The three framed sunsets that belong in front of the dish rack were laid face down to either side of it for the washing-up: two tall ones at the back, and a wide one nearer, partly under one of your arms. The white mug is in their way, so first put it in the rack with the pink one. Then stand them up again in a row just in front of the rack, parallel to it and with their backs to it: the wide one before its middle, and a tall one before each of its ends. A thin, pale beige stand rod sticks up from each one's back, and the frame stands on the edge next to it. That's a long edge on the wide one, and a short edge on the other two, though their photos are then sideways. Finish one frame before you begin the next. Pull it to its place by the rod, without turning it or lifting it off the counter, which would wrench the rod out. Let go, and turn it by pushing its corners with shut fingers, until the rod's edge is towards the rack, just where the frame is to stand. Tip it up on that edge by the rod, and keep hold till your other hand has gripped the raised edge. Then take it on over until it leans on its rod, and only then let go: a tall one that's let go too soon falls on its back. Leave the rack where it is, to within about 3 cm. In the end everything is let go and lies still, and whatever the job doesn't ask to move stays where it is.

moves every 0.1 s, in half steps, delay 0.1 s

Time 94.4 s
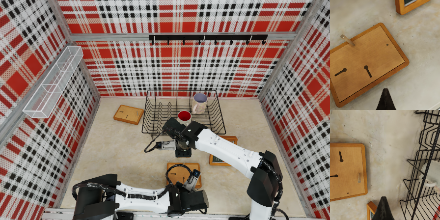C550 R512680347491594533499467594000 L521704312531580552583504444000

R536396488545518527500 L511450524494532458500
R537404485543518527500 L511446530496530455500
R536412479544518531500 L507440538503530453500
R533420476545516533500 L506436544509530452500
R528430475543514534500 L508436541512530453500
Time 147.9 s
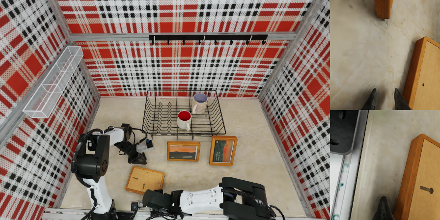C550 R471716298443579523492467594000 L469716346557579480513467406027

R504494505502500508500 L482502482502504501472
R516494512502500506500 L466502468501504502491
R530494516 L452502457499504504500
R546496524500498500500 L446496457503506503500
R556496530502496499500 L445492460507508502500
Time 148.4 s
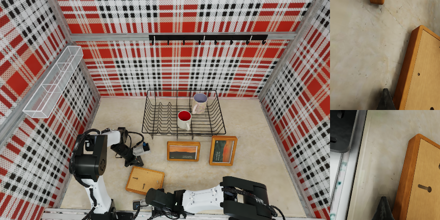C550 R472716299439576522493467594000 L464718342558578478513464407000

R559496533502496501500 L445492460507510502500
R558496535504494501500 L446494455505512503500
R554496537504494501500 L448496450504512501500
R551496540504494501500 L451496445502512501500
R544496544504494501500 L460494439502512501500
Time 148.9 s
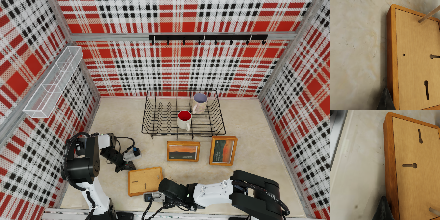C550 R482716307437574522492466594000 L454717335561576479511466407000

R537496550504494499500 L466494433502514499500
R524496555504494499500 L475492428502514499500
R515496560504494499500 L480492424502514499500
R504494557502492501500 L490492422501512498500
R493492554501490504500 L497490424501512498500
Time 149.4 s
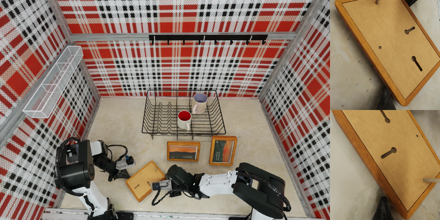C550 R489716319436573523492464593000 L449717325564574480507468405000

R484492552501490504500 L506492427501510496500
R481492551501490504500 L514492432503510495500
R475492545499490504500 L520494438503508495500
R471494537499490502500 L523494448505506495500
R472492527499492502500 L521494463505504496500
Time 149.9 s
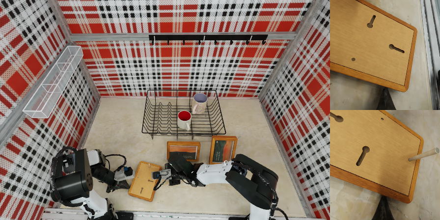C550 R487716330433571522490463592000 L451716313566572479502470405000

R475492515499492502500 L518496474506502498500
R483494505496494501500 L513496486506502498500
R484494502496494501500 L509498489
R491490498 L504496491501504502500
R496488495 L499494488497506503500
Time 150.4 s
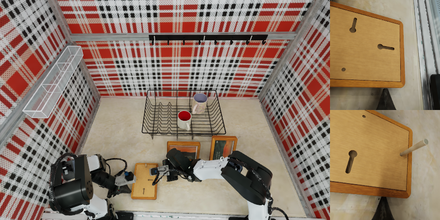C550 R485716334432570520489462592000 L453716308567571480502471404000

R520484488494498493500 L485472485492506502500
R542482486492500488500 L474448480487504499500
R540448478501500489500 L473430508493492504500
R526414474511500495500 L482422530499482511500
R502404470524500504500 L491440550508478514500
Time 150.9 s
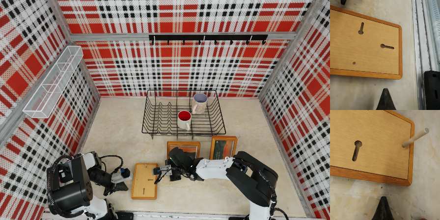C550 R489713333435573520487464593000 L450710311568571483506472404000

R487416470531500508500 L497464563510472514500
R487448470526500505500 L501484556507474510500
R492462471528502504500 L508488571512466505500
R492456473533504507500 L513484590521460502500
R491452477530504510500 L513482582523466500500
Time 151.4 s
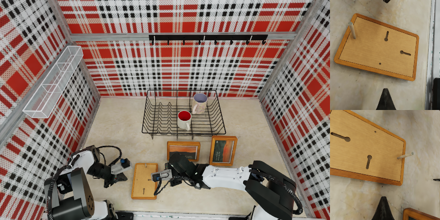C550 R489704326434569528486451586000 L449704321565576498522479405000

R490438472533504513500 L520478576531470491500
R491428467538506518500 L527474567535472484500
R494420450541506521500 L534472555541476478500
R492410442545506527500 L537468548545480475500
R492420465536508525500 L526472540538484479500
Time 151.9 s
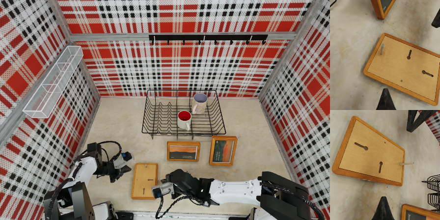C550 R489699315431561539486436575000 L454701331568570522538492408000

R497424474530510525500 L525472537532488480500
R502430477526512524500 L525472537528490482500
R506434469524510524500 L526474532526492482500
R503440474519506522500 L518474528523494485500
R504446484516508520500 L518484526518494491500
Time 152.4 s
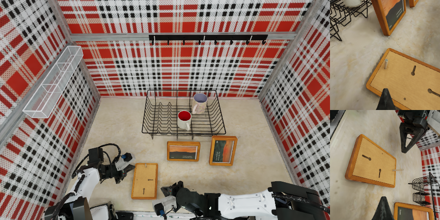C550 R490693305426548547492424564000 L458700334573559535544498410000

R507450490514508519500 L519492524515496494500
R508454485511506518500 L522500519513498494500
R506456486511506516500 L517498522512498497500
R502458491508506514500 L511494524512498499500
R502462493508504514500 L510494522512498499500
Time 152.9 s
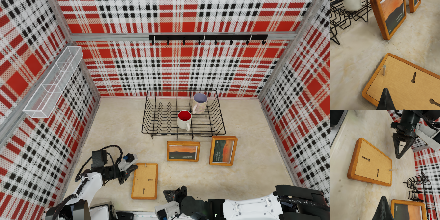C550 R491690302425542551495420560000 L462701335575555537545497411000

R505466495506504513500 L511500516510498499500
R505468495506504513500 L514504513508498500500
R500466494505504511500 L511500516508498500500
R499466496503504512500 L505496519509498502500
R498468499503504512500 L500494521511498503500
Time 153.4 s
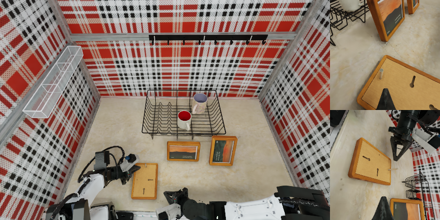C550 R493690301425540552496419558000 L464703334576554536545495411000

R498468499503502512500 L499492517511498503500
R498470499503502512500 L499492517511498503500
R498470499503502512500 L499492517511498503500
R498470499503502512500 L499492517511498503500
R496468499501502510500 L499492517511498503500
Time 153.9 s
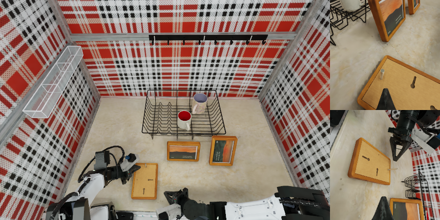C550 R493690301425540552497418558000 L464703335576553536546495411000

R496470499501502510500 L499492517511498503500
R496470499501502510500 L499492517511498503500
R496470499501502510500 L498492515511498503500
R496470499501502510500 L500492515511498503500
R496470499501502510500 L499494513511500503500
R496474499503502510500 L499494513509500504500
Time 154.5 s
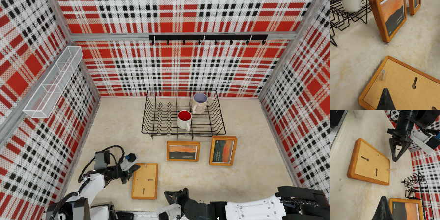C550 R493688301424539552498418557000 L464703335576553537546495411000

R496482499502502506500 L499494513509500504500
R496488499 L499494513509500504500
R498490499 L499494513509500504500
R496490499 L499494513509500504500
R496490499 L499494513509500504500
R496492499 L499494513509500504500
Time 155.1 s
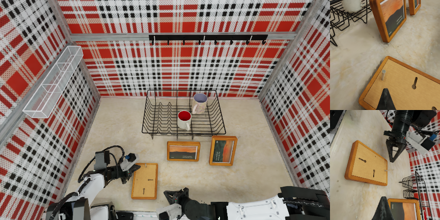C550 R493687301424537553499418557000 L464703335576553537546496411000

R496492499 L499494511507498504500
R496492499 L498496507505498503500
R496490499 L497498505
R496492499 L497498503
R496492499
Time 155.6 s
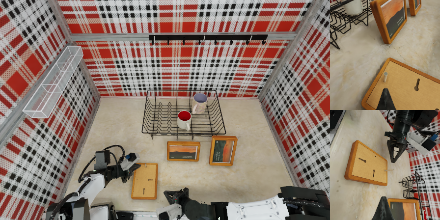C550 R493687301424537553499418557000 L464702336576552538546499411000

R496492499
R496492499499502504540 L504506505502498501536
R496492499499502504540 L509514510502498501536
R496492501499502504540 L521524515501498502522
R496492501499502504525 L525530522
R496492501499500504517 L517520522
R496492501499500504505 L514514527507494502500
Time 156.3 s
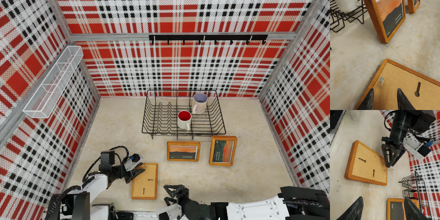C550 R493687300424537553499417556061 L468706336577553536544497410035

R496492501 L513508530509494502500
R496492501 L515510525506494500500
R496492501 L513508523504494501500
R496494501 L509504523504494501500
R498494501 L508504521504496501500
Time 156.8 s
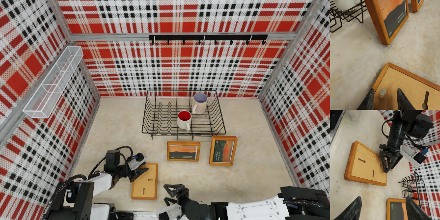C550 R493686301424536553500417556063 L472709339576553537544498410035

R498496501 L508506521504496501500
R498496501 L509506518504496501500
L509504518504496501500
L504500515507496502500
R498496501 L499498513504496501500
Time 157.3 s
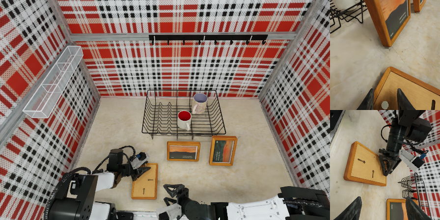C550 R493686301424536553500417556063 L474710341576553537545498411035

L496498509
L498500507
L498500507
L498500507
L497502505
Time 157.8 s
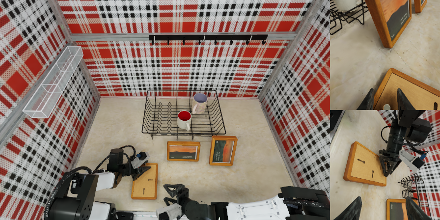C550 R493686301423536553501417556063 L474710341576552538545498411035

L497502505
L497502505
L497502503
L497502503
L497502503
L497502503
L497502503
L499502502
L499502502501498502465
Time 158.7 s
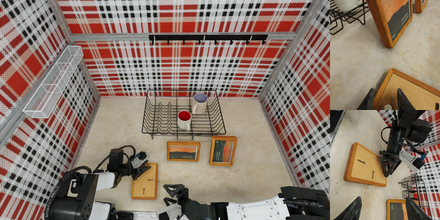C550 R492686300423536553501418557063 L474710342576552538546499411035

L499500502501498502465
L499500502501500502486
L500500500500500500495
L500500500500500500495
L500500500500500500495
L500500500
hold
L501500504494500500495
L502498508485502500495
L501500510473502499495
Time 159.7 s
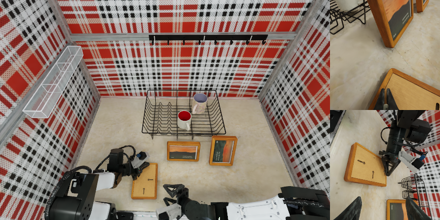C550 R492686300423536553501418557063 L474710342576553539546499411005

L501500512463502500495
L502500508458502499495
L502502501454502499495
L501502496450502500495
L500502494448502498495
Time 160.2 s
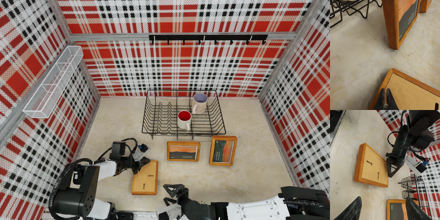C550 R492686300423536553501418557063 L475710346575560528546483413005

L499504490446502499495
L498504486446502499495
R493504504 L498504484444502499495
R486506510 L497504482444500499495
R473512516 L498504478450500500495
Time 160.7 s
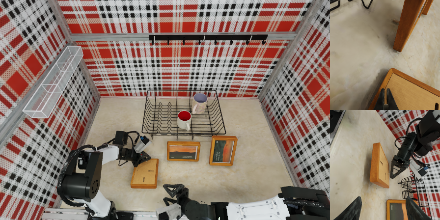C550 R492685300423535553501418557063 L475711350575565511545462419005

R467524522 L497506474454500501495
R463530523500496494500 L496504472465500500495
R461530524503496495500 L496504472473500499495
R459526522503494497500 L496502470479500500495
R459528522503496497500 L496502472482500501495
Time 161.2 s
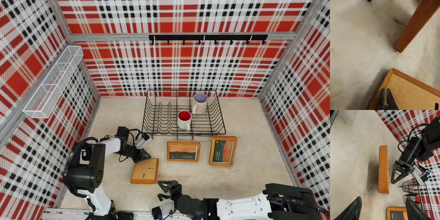C550 R485688305423535553502418558063 L475711351575566503545451426005

R461526524503496497500 L495502474484500501495
R463524523 L495502476484500501495
R475522515503496495500 L495502476484500501495
R479522512503496495500 L495502476484500501495
R482524509503496495500 L495502476484500501495
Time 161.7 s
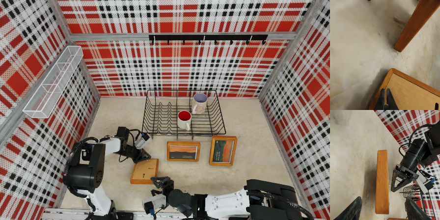C550 R478690310423535553503418557063 L475711350575566502545451426005

R482526511502498493500 L495502476484500501495
R486526510502498493500 L496502478485500500495
R490524509502498493500 L497502482487500499495
R490526509502498493500 L498502486490500501495
R490528509502498493500 L501502489492500500495
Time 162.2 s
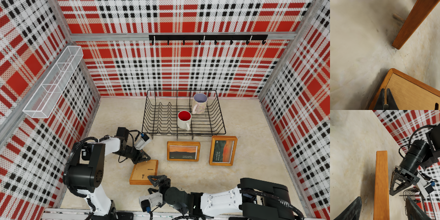C550 R475691312422534553503418557063 L475711349575566500545448428005

R490526509502498493500 L501502489494500500495
R493524506502498493500 L502502491494500500495
R497522503500498494500 L500502492494500500495
R501522502500498494500 L499502490494500500495
R502522501502498493500 L500502492494500500495
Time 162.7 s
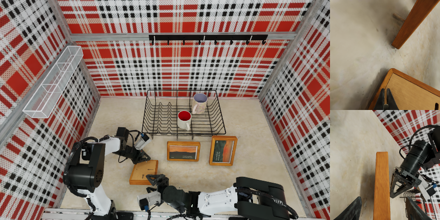C550 R473692313422534553503418557063 L475711349575566499545448428005

R502522501502498493500 L502502491494500500495
R502522501502498493500 L502502491494500500495
R502524501502498493500 L500502492494500500495
R502524501502498491500 L499502490494500500495
R502524501500498492500 L501502489494500500495
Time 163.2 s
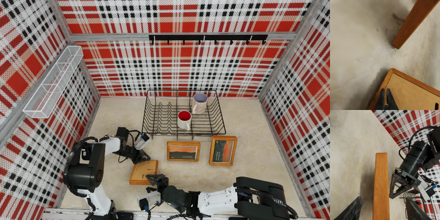C550 R473691313422533553503418557063 L475711349575566499545447428005

R504526501500498492500 L502502491494500500495
R504526501502500491500 L502502491494500500495
R504526501502500491500 L500502492494500500495
R504526501502500491500 L502502491494500500495
R504526501500498492500 L501502489494500500495
R504526501500498492500 L500502492
R504526501502498491500 L501502489
R504526501502500491500 L501502489
R504526501502500491500 L502502491
R504526501502498491500 L500502492
R504526499500498492500 L501502489
R504526499500498492500 L502500491
R504526501502500491500 L500500492
R504526501502500491500 L499502490
R504526501502500491500 L501502489
R504526499500498492500 L502502491
R501520504500500494482 L500502492
R500514508498500494482 L502502491
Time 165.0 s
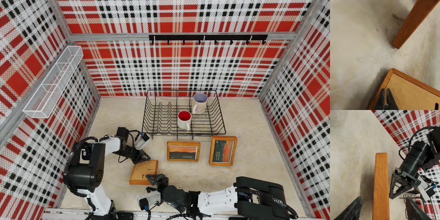C550 R473691313422533552503418557059 L475711348575566499545447428005

R501518512498500494490 L500502492
R504526515497500490500 L500502492
R505532509497498488500 L502502491
R505532503499498488500 L500502492
R504532499499498488500 L500502492
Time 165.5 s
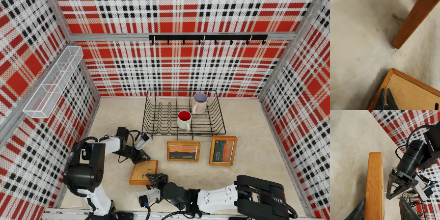C550 R472690315422533553505418557046 L475711348575566499545447428005

R506532500499498490500 L502502491
R506532500499498490500 L500500492
R506532500499498490500 L500500492
R506532500499500488500 L500502492
R506532500499500490500 L502502491
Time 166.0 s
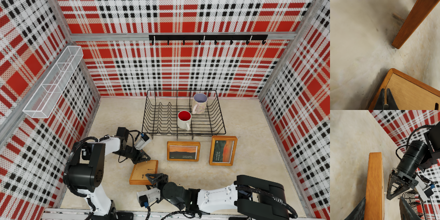C550 R472690315422533553504418557046 L475711348575566499545447428005

R506530498499500490500 L502500491
R506526498499500490500 L500500492
R506524498500500492500 L500502492
R504524499500498492500 L502502491
R504524499500498492500 L502500491
R506524498500498492500 L500502492
R506524500500500492500 L500502492
R506524500500500492500 L502500491
R506524500500500492500 L502500491
R506524500500500492500 L500502492
R506524500500500492500 L500502492
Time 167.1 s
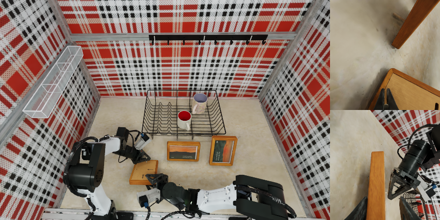C550 R472691315422534552503418558046 L475711348575566499545447428005

R506522500500500492500 L502500491
R504516499500500494500 L502500491
R504510499 L500502492
R504510499 L502502491
R504508499 L502502491
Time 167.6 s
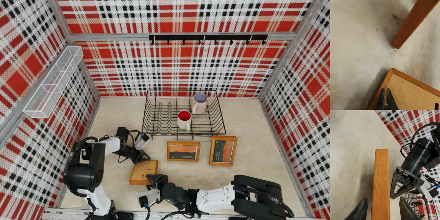C550 R472693315422535552502418558046 L475711348575566499545447428005

R504508499 L500500492
R504508499501500496460 L500502492
R504508499501500496460 L500502492
R504508499501500496476 L500502492
R504508499501500496480 L502502491
R504508499501500496480 L502502491
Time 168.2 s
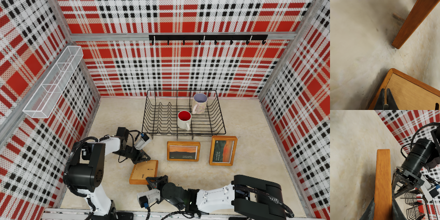C550 R472693315422535552501418558021 L475711348575566499545447428005

R504508499499500496480 L502500491
R504508499 L502502491
R504508499 L500502492
R504508499 L502502491
R504508499 L502502491
R504508499 L502500491
R504508499 L500500492
R504508499 L502502491
R504506499 L502502491
R504506499 L502500491
R504506499 L502502491
R504506499 L502502491
R504506499 L502500491
R504506499 L502502491
R504506499 L502502491
R502506499 L502500491
R502506499 L502500491
R502506499 L502502491
R502506499 L502500491
R504506499 L502500491
R502506499 L502500491
R502506499 L502500491
R504506499 L502500491
R502506499 L500500492
R502506499 L500502492
R502506499 L500500492
R502506499 L500500492496500499525
R502506499 L502500491496500499525
R504506499 L500500494496500501518
R504506499
R504506499 L502500506
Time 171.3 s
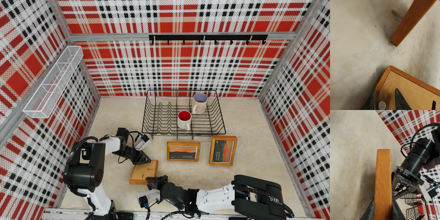C550 R472693315422536552501418558021 L474711347575566496546444430028

R504506499 L502500506
R504506499 L489488505
R504506499 L477478507
R504506499 L454462507
R504506499 L439448511508502500500
R504506499 L454454513513504501500
R505504503489500497490 L449456510513502502500
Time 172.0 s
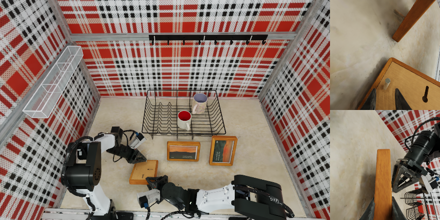C550 R472693315422536552501418558021 L467707348575566496548442434028

R508504506479500493490 L440458509512498507500
R509504510471500492490 L429454514513496509500
R509496518463502494490 L416460526517486516500
R511492524455502494490 L416470528516482520500
R510496522459500495490 L429480522516482520500
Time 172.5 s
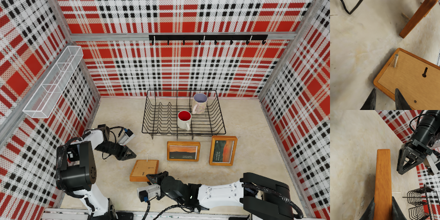C550 R473690318423542548500425566021 L454702350573569502554444437028

R512492526453500497490 L427482523516478527500
R510486528449498498490 L421484523514474534500
R510496537443500496490 L423488514512474542500
R509508537440500492490 L428494504510474549500
R506506536438498493490 L432504496507476552500
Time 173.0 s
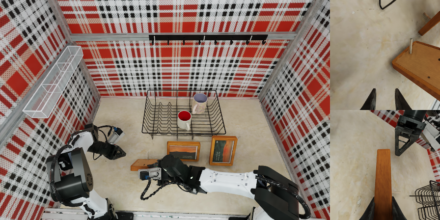C550 R474683327423553536502446584021 L441700351559579514571456445028

R504504536438498495490 L429512493505474553500
R505504538439496497490 L432510501507474546500
R506502536439496499490 L436504508509476539500
R504506534437496499490 L450498514512482528500
R504508534438494501490 L464494519512488520500
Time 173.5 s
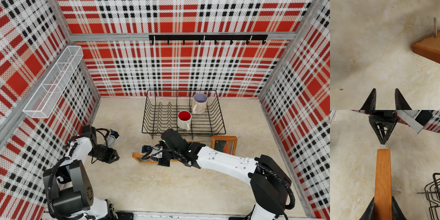C550 R475679339423562518505478597021 L431702347537592516586473456028

R501508533438494501490 L476494519512494513500
R501506531438492503490 L483492520513496511500
R498506530440492502490 L485492521513496509500
R498504528440492502490 L485490521515496508500
R493510527445492505490 L485490521515498508500
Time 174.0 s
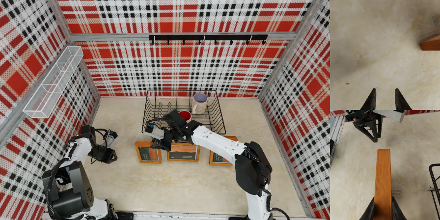C550 R477678352423564497507512599021 L429703346533593517588476459028

R490512524452492505490 L487490520515498508500
R489512513464492506490 L487490520515498508500
R487512512475494507490 L487490520515498508500
R486512510483494507490 L487490520514498506500
R482514511488494508490 L487490520514498506500
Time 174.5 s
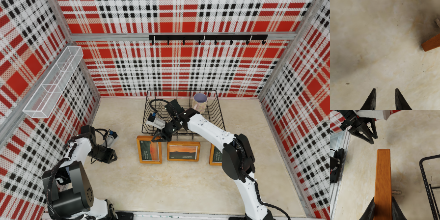C550 R478680360422560483508536593021 L429703347532593517588477459028

R482514516491494507490 L488492518512498507500
R482512516496496507490 L490492515510498505500
R482512518500496506490 L490492515510498505500
R483512520502496508490 L491492513510498505500
R481514522504496507490 L491492513510498505500
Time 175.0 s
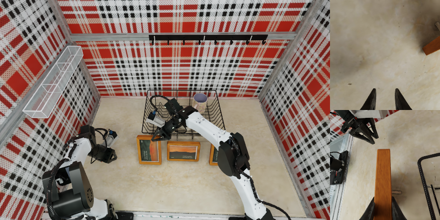C550 R477681362422558478507544590021 L429703347532593518588478459028

R481514522506496507490 L491492513510498505500
R483512520508498506490 L491492513510498505500
R482510518510498505490 L491494513510498505500
R484510515512498505490 L493494512509500504500
R484510515512496505490 L495498510505500503500
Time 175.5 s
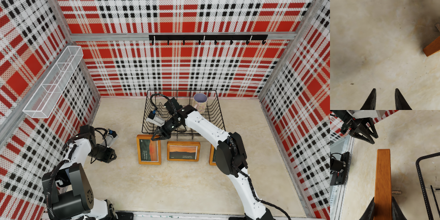C550 R477681363422557476507546588021 L428702348530593521589480459028

R484510515512496505490 L496498507
R484510517512498505490 L495498505
R484510515512498505490 L495498505
R484510515512498505490 L496498507
R484510515512498507490 L498498507
R484510515512496507490 L498498507
R484510515512496507490 L495498505
